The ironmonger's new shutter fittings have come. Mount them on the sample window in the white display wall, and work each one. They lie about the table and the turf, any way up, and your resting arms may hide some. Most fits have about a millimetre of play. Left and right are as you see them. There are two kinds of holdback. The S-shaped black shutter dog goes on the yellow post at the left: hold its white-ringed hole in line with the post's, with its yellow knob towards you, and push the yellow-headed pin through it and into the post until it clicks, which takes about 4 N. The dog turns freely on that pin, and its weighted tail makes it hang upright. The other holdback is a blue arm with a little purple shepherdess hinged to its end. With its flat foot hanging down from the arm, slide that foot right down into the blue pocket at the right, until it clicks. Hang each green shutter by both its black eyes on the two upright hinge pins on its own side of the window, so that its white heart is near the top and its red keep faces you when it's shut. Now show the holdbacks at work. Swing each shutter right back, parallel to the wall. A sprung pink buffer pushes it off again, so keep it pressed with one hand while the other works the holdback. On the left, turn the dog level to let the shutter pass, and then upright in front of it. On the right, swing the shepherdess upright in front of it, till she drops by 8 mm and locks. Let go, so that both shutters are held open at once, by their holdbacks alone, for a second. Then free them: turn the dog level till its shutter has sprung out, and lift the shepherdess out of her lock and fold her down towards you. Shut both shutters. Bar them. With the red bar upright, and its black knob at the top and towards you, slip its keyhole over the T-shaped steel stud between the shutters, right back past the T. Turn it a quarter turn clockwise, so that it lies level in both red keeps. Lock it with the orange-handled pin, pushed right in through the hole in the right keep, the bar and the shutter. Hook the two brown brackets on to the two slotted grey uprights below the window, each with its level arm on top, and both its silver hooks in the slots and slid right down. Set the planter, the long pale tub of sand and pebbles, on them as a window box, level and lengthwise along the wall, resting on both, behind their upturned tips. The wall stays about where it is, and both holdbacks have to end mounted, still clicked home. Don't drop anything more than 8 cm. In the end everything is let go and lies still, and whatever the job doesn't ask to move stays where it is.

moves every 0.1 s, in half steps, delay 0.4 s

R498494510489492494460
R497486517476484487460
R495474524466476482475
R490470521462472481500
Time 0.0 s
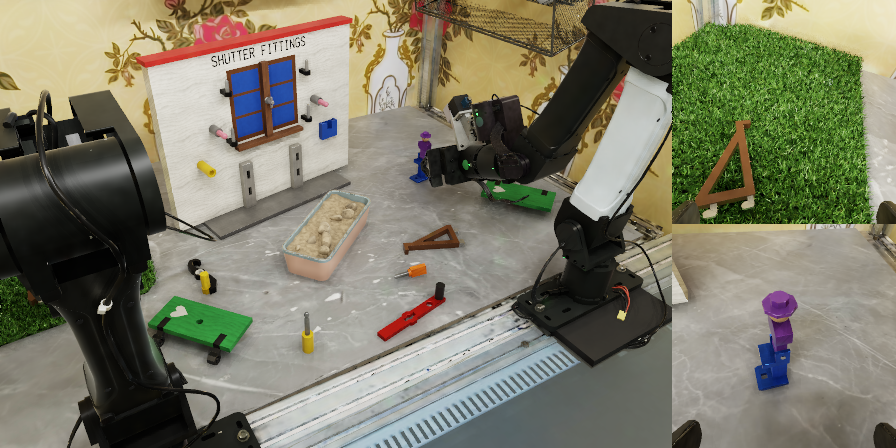C534 R552618478469544584593498536092 L406607402442533574573480566093

R491492505452466476500
R495512491445464472500
R496526484452470476500
R495538480461478482500
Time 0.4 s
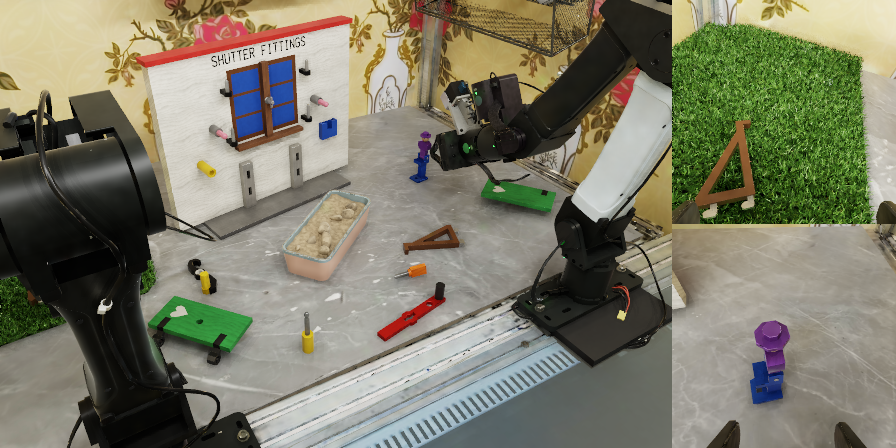C534 R551611485466552578591497541049 L406607402442533574573480566093

R495542477468482487500
R496532490475486491500
R493514504483488494500
R494502508489492497500
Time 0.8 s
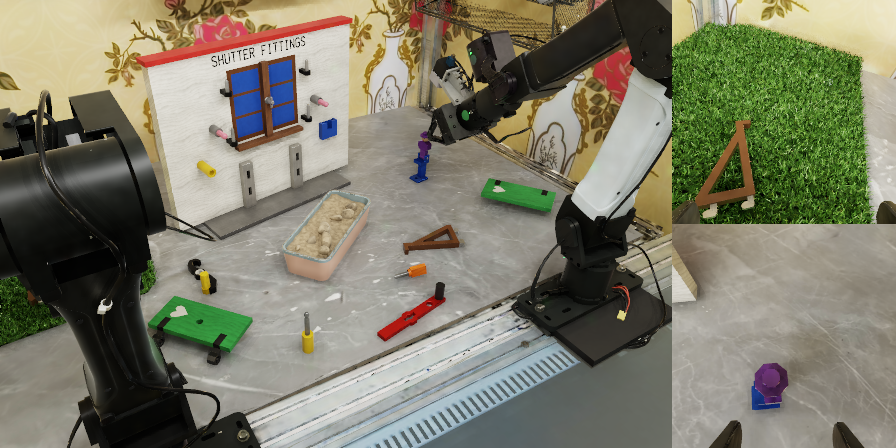C534 R550609488463568563585497553049 L406607402442533574573480566093

R496500504493494498500
R499498499496496498500
hold
hold
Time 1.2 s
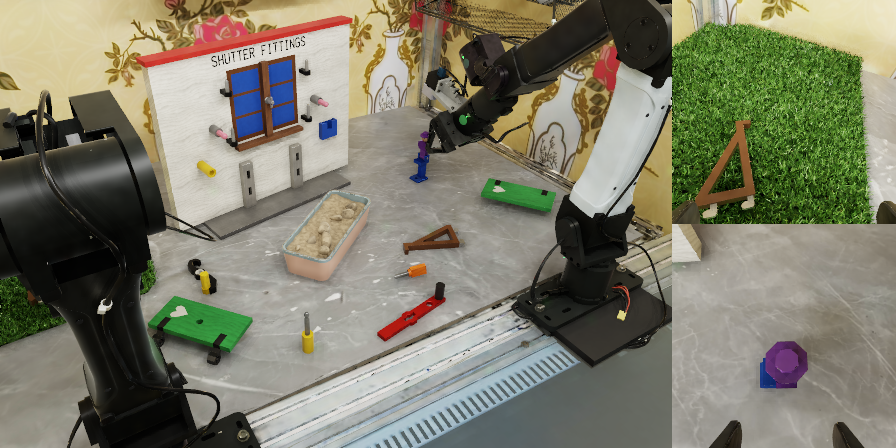C534 R549614487463576554582499558049 L406607402442533574573480566093

hold
R499496501
R497496503
R498496504
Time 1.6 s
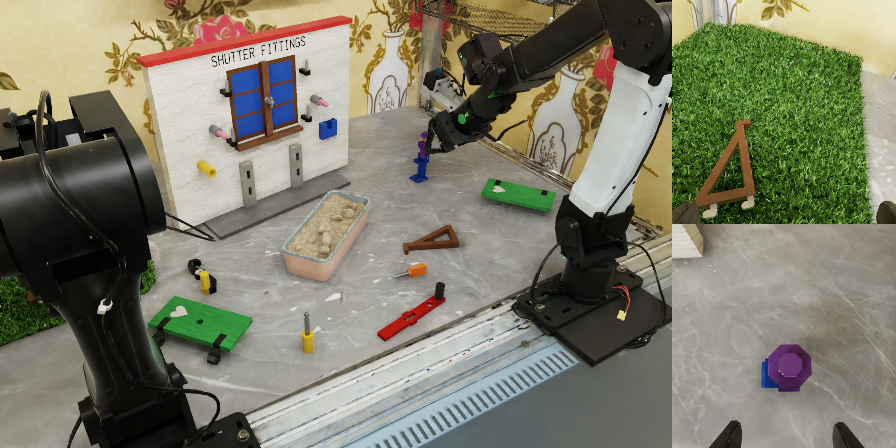C534 R549614487464577552581499558049 L406607402442533574573480566093

hold
hold
hold
R488514511499496501500
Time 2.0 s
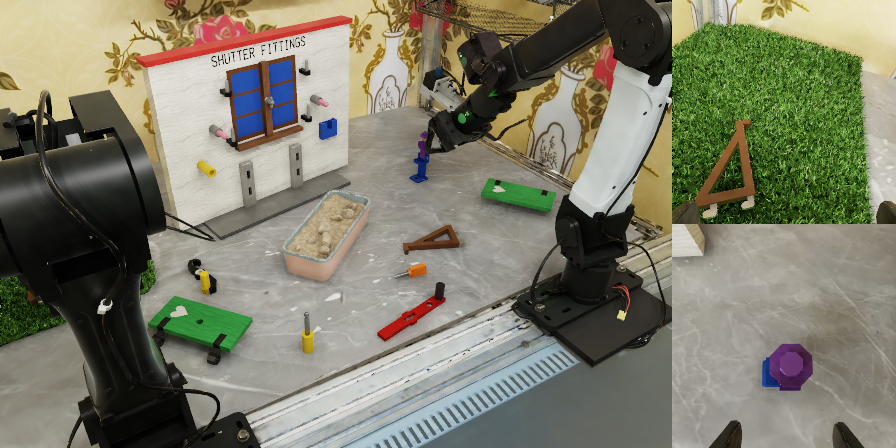C534 R549614487463577552581499559049 L406607402442533574573480566093

R480530516499494501500
R478528515
R477524516
R477512519506496503500
R480508519506496503500
R478508518506496503500
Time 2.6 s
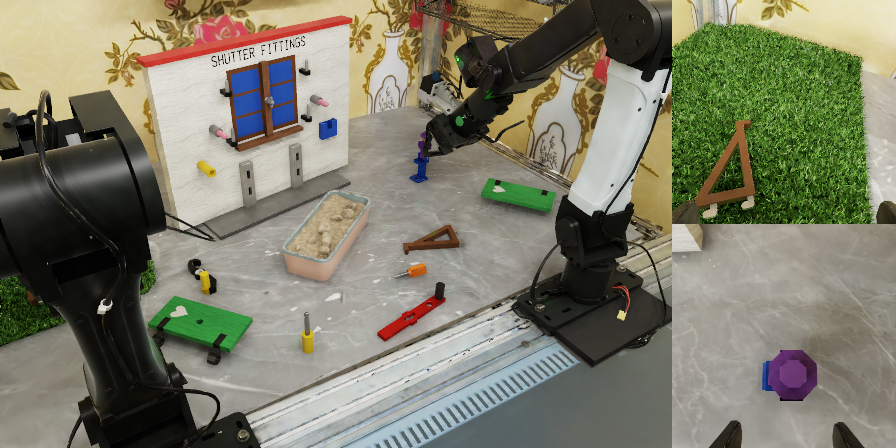C534 R548619488463580548580500560049 L406607402442533574573480566093

R477504516506496503500
R477504516506496503500
R478506515506496503500
R480506514506498503500
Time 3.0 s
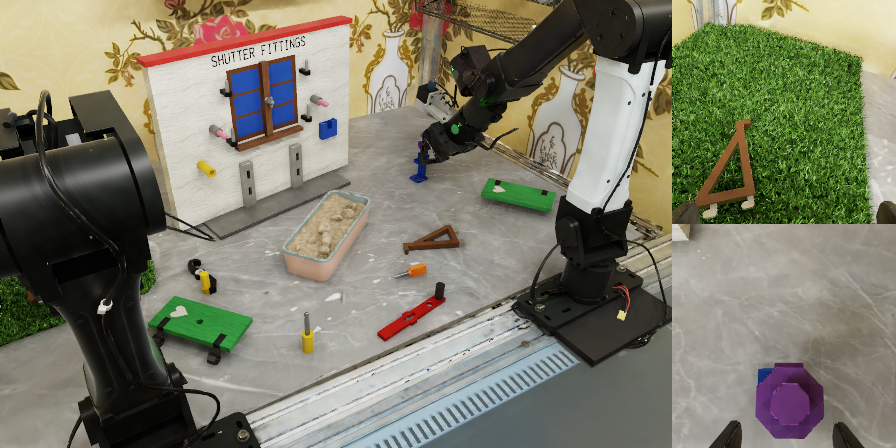C534 R547622490463580548580500560049 L406607402442533574573480566093

R480508514506498503500
R481504512506498503500
R484500510
R486494508
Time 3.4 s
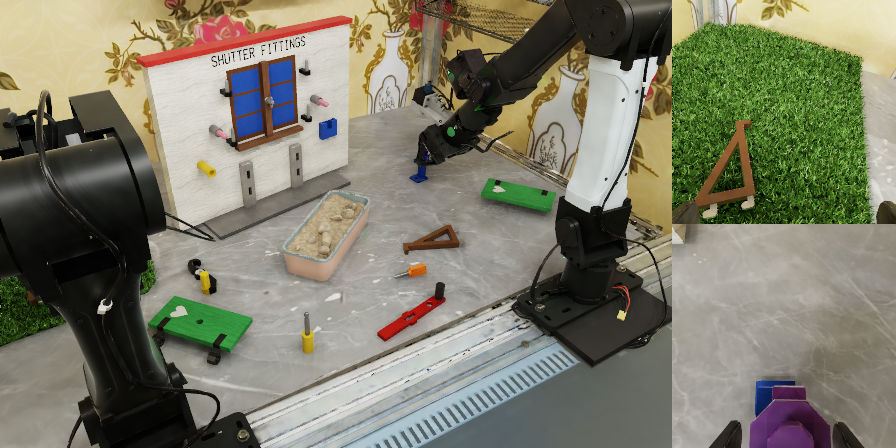C534 R546624492463579548580500560049 L406607402442533574573480566093

R487492507
R487494504
R489496503
R489496503
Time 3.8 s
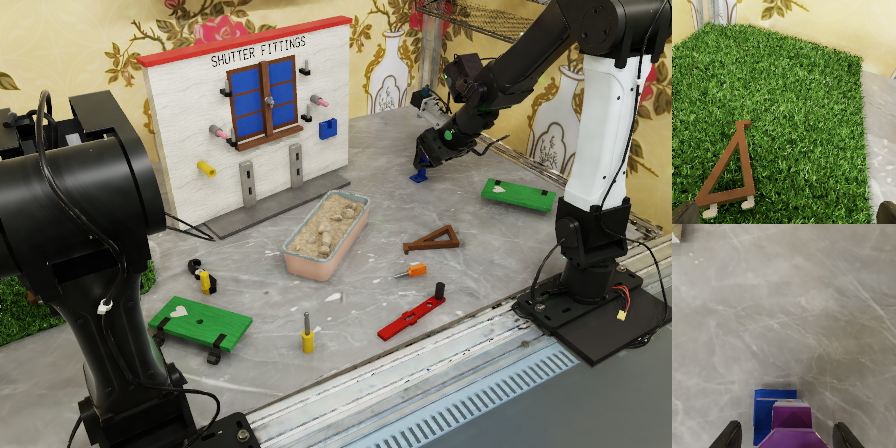C534 R545625492463579549579500561049 L406607402442533574573480566093

R489496503
R489496503
R489496503
R489496503
R490496501
R491496503
R496498501
hold
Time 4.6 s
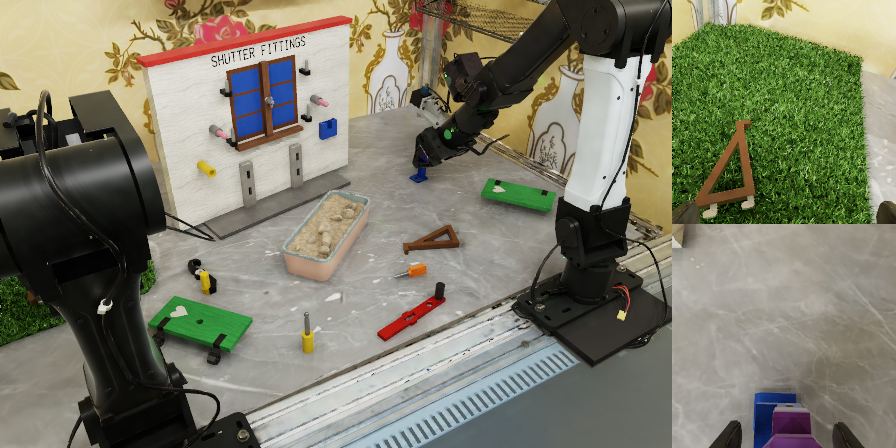C534 R545625493462578549579500561049 L406607402442533574573480566093

hold
R499500501500500500460
R499500501500500500460
R499500501500500500470
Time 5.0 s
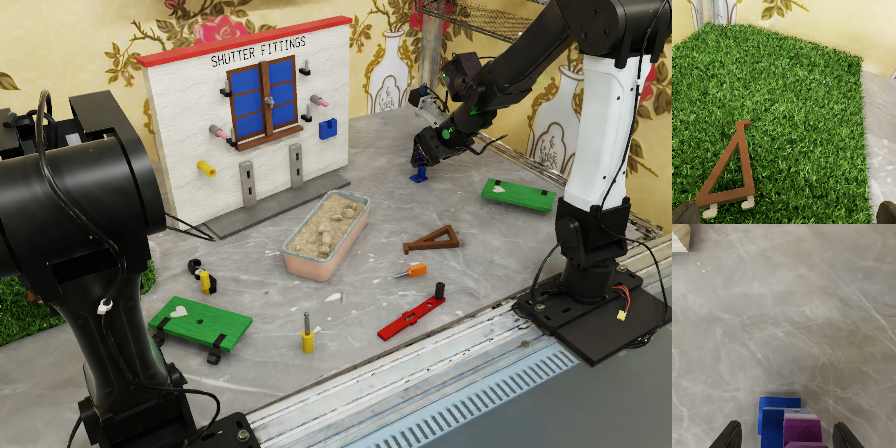C534 R544625493461578550579500562049 L406607402442533574573480566093

R499500501500500500478
R499500501500500500478
R499500501500500500478
R499470499
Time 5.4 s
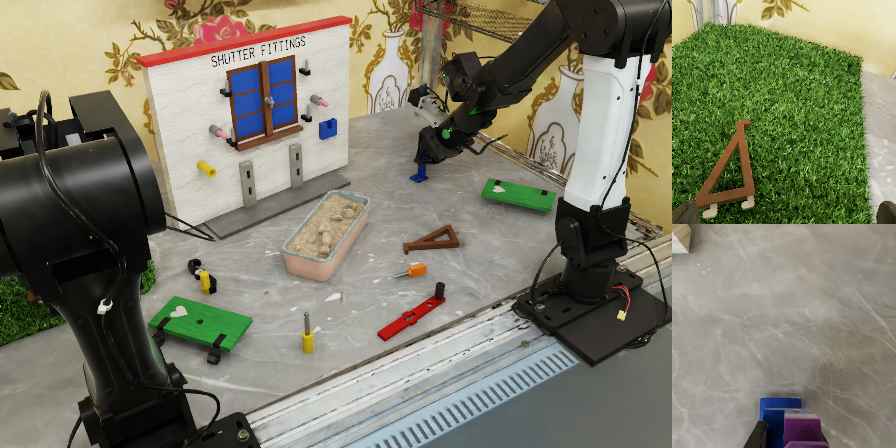C534 R544624493461578550579500562022 L406607402442533574573480566093

R499440499
R492420497513492499490
R485406493527484499490
R481420485538476497490
R479440484541470494490
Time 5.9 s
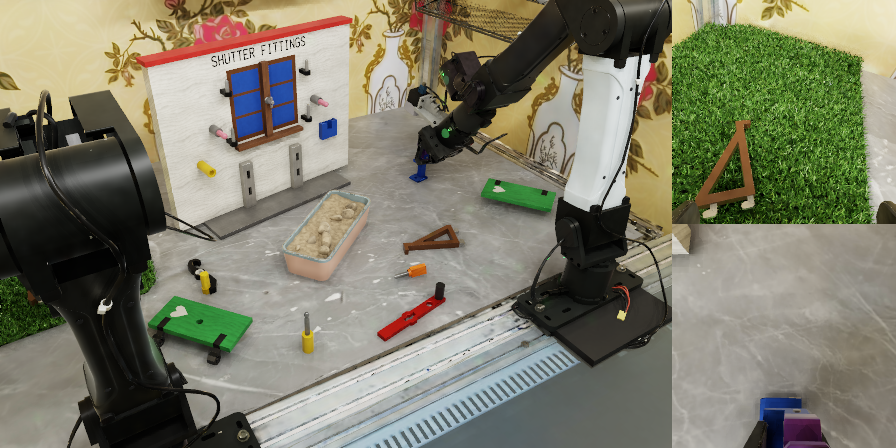C534 R543624493462578549579500562022 L406607402442533574573480566093

R482460484543470493490
R481464485545468493490
R476454490550466494490
R470444492555466497490
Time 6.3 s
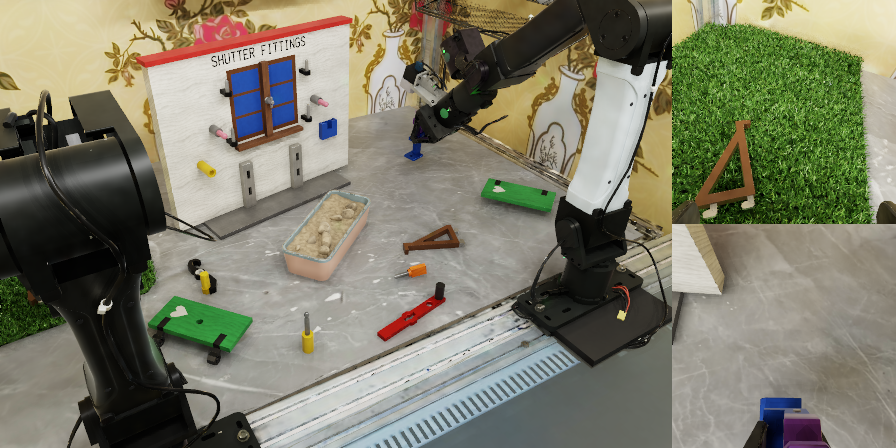C534 R540611493457572555574493567022 L406607402442533574573480566093

R469438494557464499490
R468440492557464499490
R469442491555464500490
R468442489555464500490
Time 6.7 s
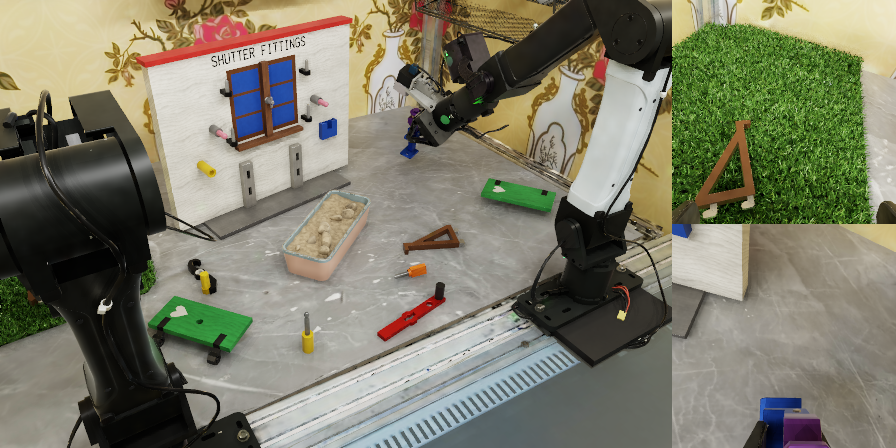C534 R536609490450563560560475576022 L406607402442533574573480566093

R468442487557464499490
R466442485558464500490
R468444484558464500490
R468448484557464499490
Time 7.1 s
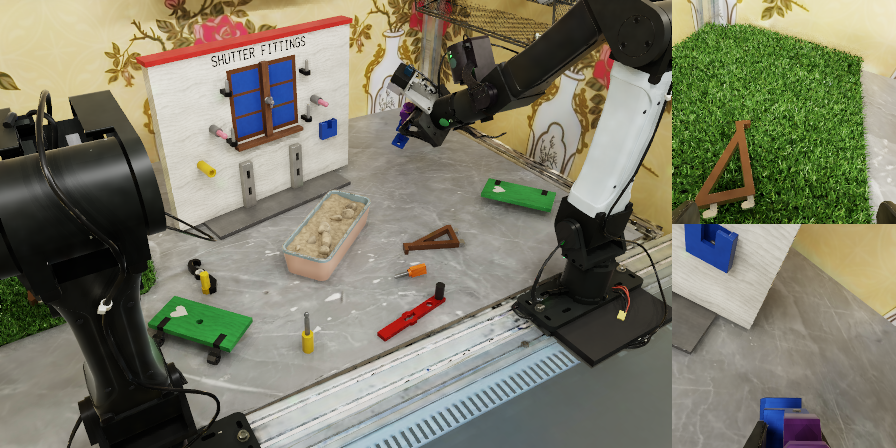C534 R533605490442552563549459577022 L406607402442533574573480566093

R471454484555464497490
R471464484552464497490
R472472480551464496490
R474474478551464496490
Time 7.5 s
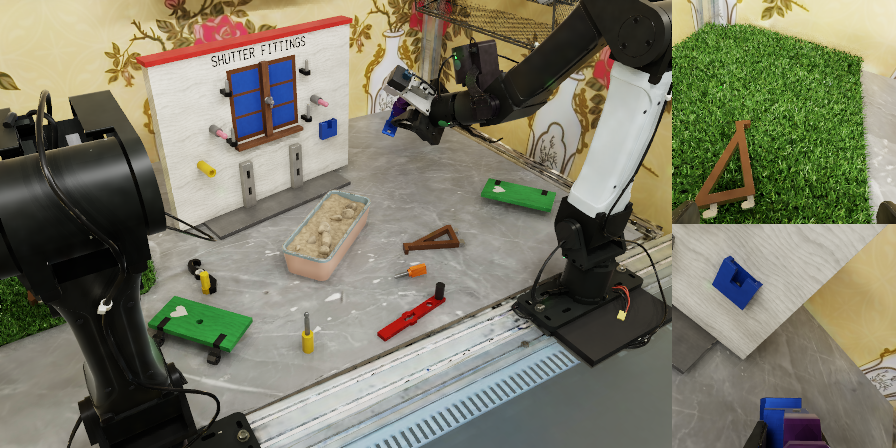C534 R528599489432537563535441572022 L406607402442533574573480566093

R475474477552464497490
R475474477552464497490
R476474478552466497490
R478474480552466497490
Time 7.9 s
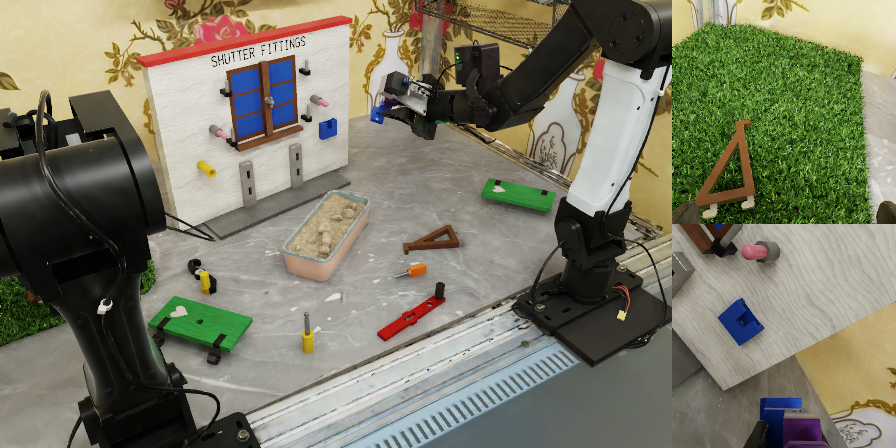C534 R523594487422524558522425562022 L406607402442533574573480566093

R479470481555468497490
R479466484555468497490
R488466490544476500490
R489470491540478501490
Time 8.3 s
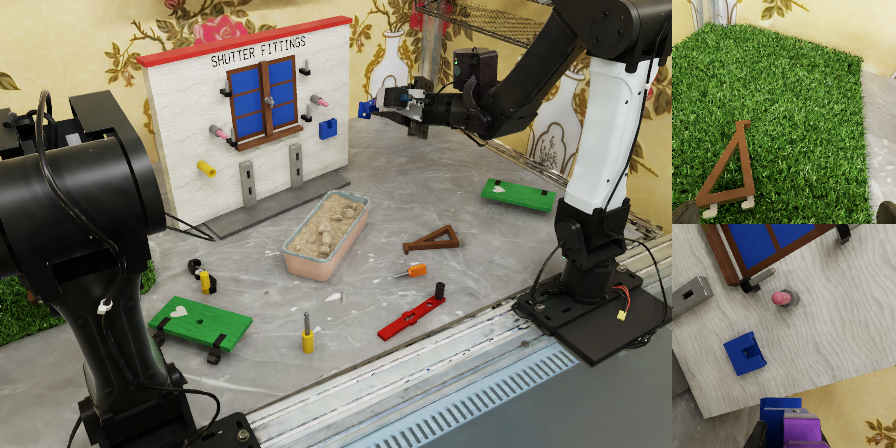C534 R517593484412514545509411545022 L406607402442533574573480566093

R492476491537480501490
R490482493535480499490
R494486494527486499490
R496486496527486499490
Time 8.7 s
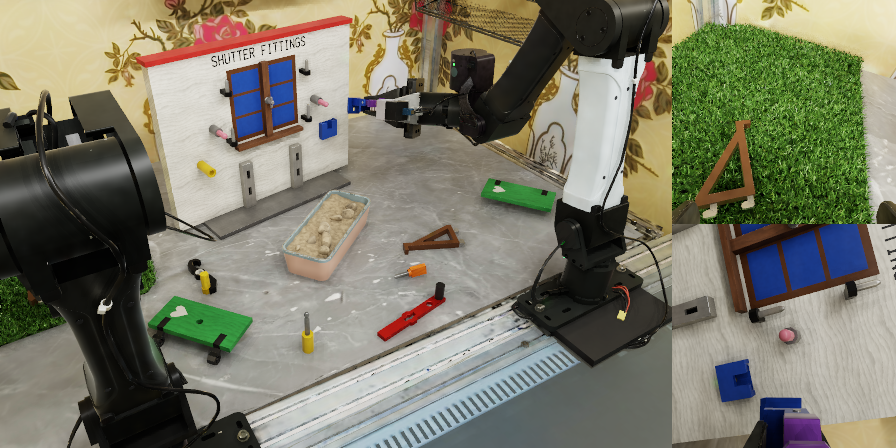C534 R514590482406507534503404528022 L406607402442533574573480566093

R494488494530486499490
R492492494531482498490
R499494496524488499490
R503494497517494500490
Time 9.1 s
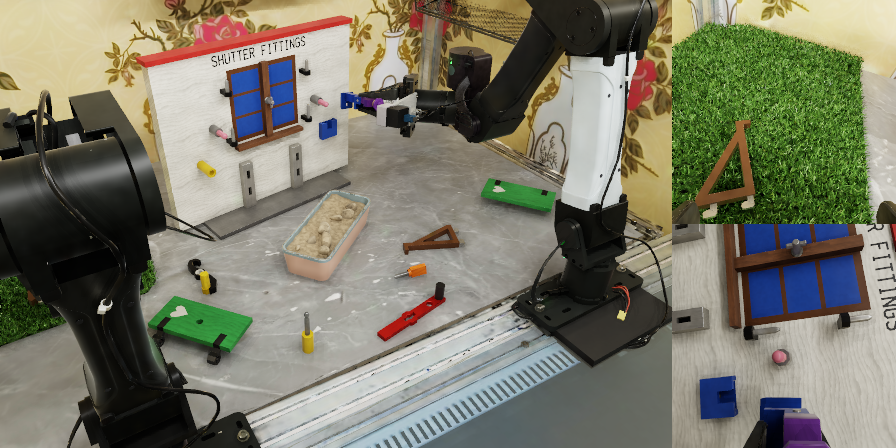C534 R511589481403503526501401515022 L406607402442533574573480566093

R507494499510498502490
R508496503506500500490
R508500503
R508500506
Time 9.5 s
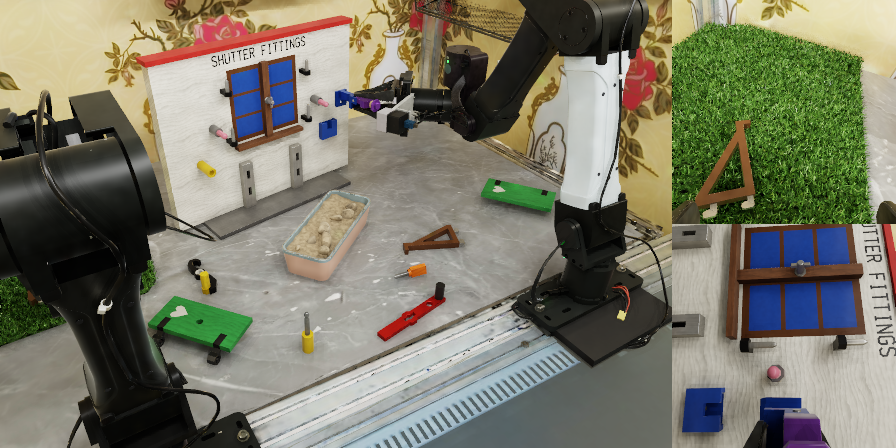C534 R509588480402501519499400504022 L406607402442533574573480566093

R508500506
R508500506
R508500506
R508500506
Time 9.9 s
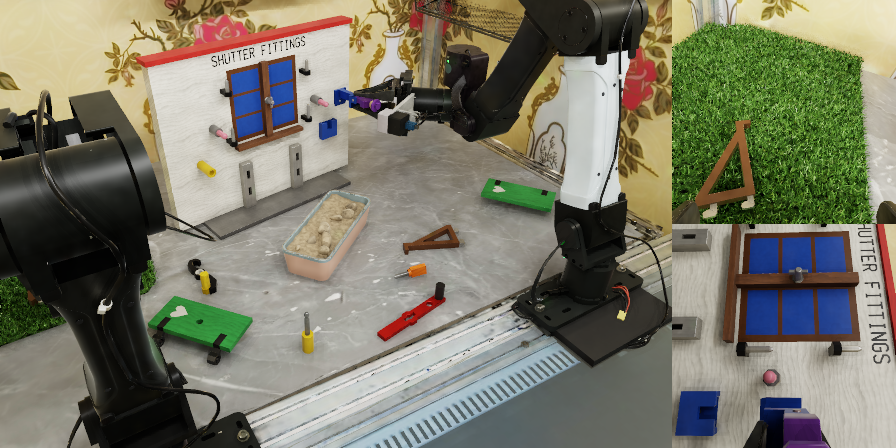C534 R509588480402501518500400502022 L406607402442533574573480566093

R508500506
R508500506
R506500503
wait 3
R490508507501502501490 L524492516501504501500
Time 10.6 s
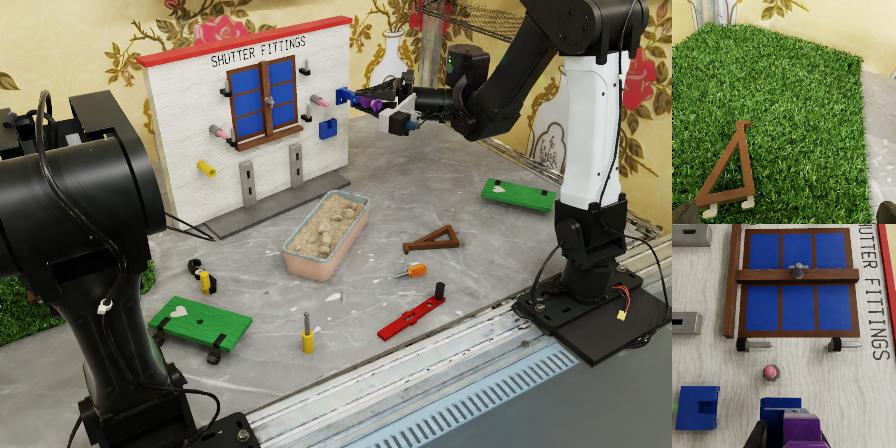C534 R510588480402501519500400502022 L406607402442533574573480566093

R478516515 L549484534500508503500
R468524522504504502490 L567476547501512504500
R473516521 L544474535501504504500
R474512519504504502490 L536466532504500507500
R477510522506504503490 L542466535504500507500
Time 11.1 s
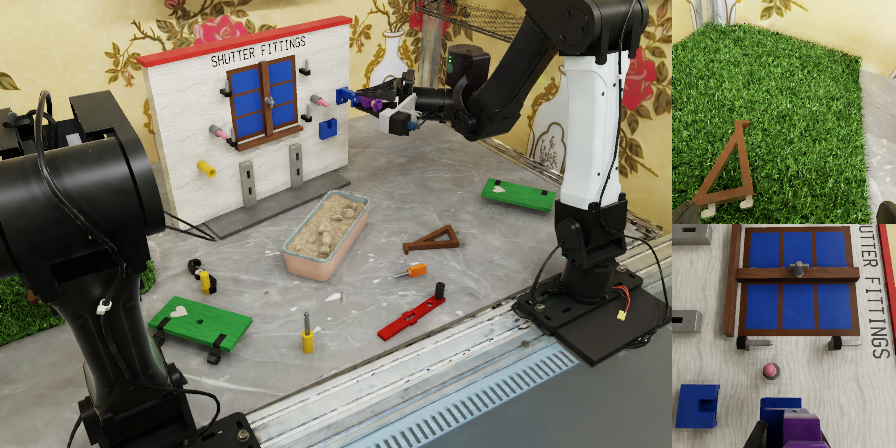C534 R510589481402501519500400502022 L410608404444533576575481563093

R475514526504504502490 L556464541504504507500
R480514519 L539468532504502504500
R486506511 L536472532503500506500
R490500504 L543476534503502506500
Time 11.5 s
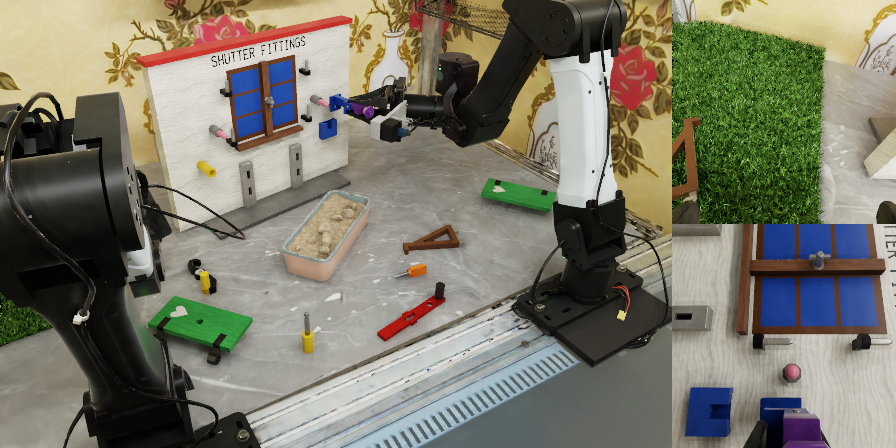C534 R506592484402501519499400501022 L419606410449533580580483558093

R491498503 L558474544501506507500
R493500501 L542480535501504504500
R493500501 L539480535503502506500
R493500501 L546482536501504507500
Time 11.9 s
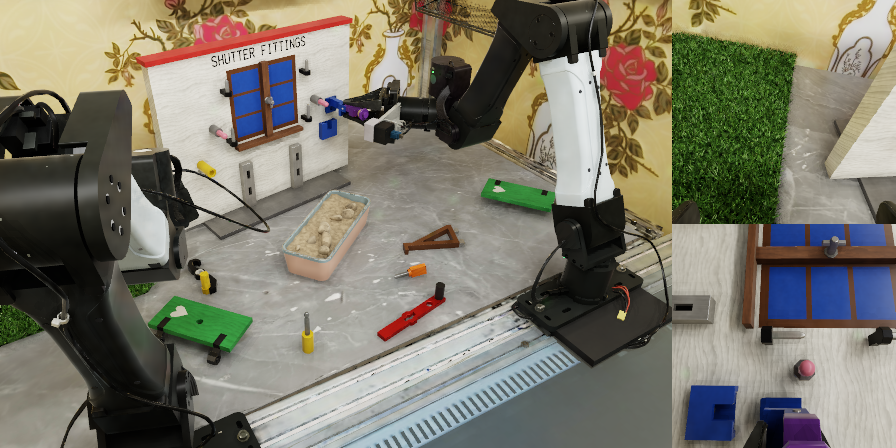C534 R505594487402501519499400501022 L430601417454530583584484552093

R493500501 L558478544501506507500
R493500501 L546474536503506506500
R494500503 L542474535504504507500
R497502503 L549482537501506507500
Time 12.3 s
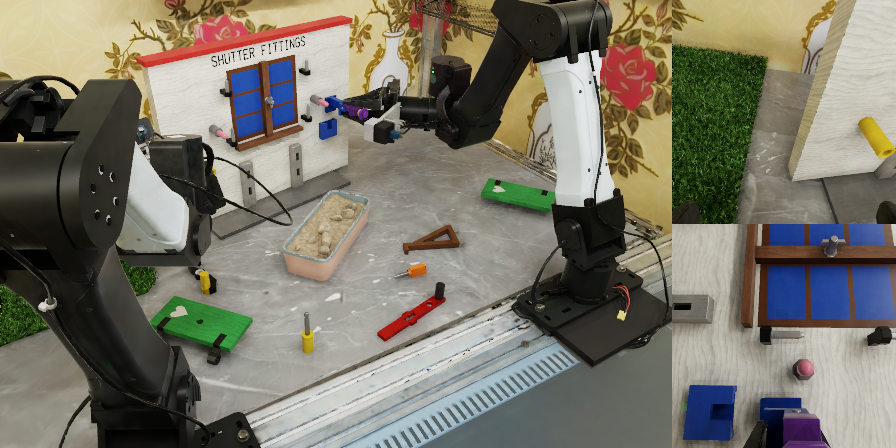C534 R505594487402501519499400501022 L439599423458529586587486547093

L563484545503510509500
L550482535503508509500
L547478535505508509500
L551474539505510509500
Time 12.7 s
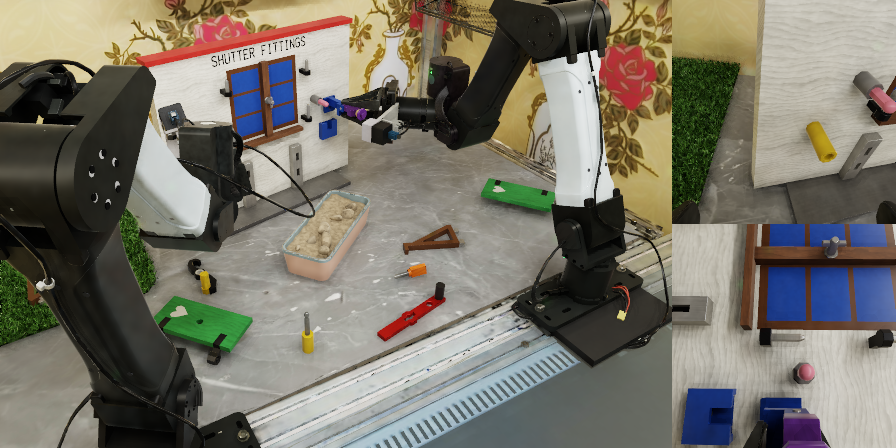C534 R504595487402500520500400500022 L447596428463526589590487541093

L570472550507514510500
L554474539507512507500
L553476538508512509500
L557478540508514509500
